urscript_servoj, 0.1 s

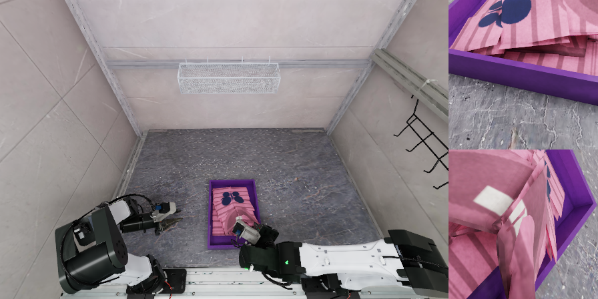R joints 83 81 41 -28 48 8, 159 -49 97, 78 15 -61, 60 -49 63, 12. L joints 29 88 33 -54 63 115, 206 245 86, 30 -86 -41, -95 -31 -6, 30. Camera -51 68 801, 64 0 -77, -1 -100 0
servoj([1.4444, 1.4189, 0.7073, -0.4850, 0.8422, 0.1477]) # right
rq_move(223) # right
servoj([0.5021, 1.5375, 0.5788, -0.9425, 1.1031, 2.0016]) # left
rq_move(173) # left

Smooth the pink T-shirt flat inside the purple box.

servoj([1.4836, 1.4724, 0.6901, -0.4735, 0.9030, 0.1975]) # right
rq_move(237) # right
rq_move(172) # left
